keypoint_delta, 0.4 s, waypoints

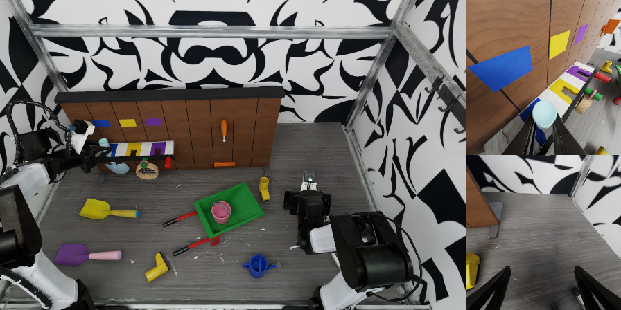R 257 804 492, 20 46 87, 98 -12 -17, 95. L -386 678 572, 63 35 69, 74 0 -67, 24. Camera 870, 1 78 63, 100 -2 0

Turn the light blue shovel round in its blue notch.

L508487498469508527479511504
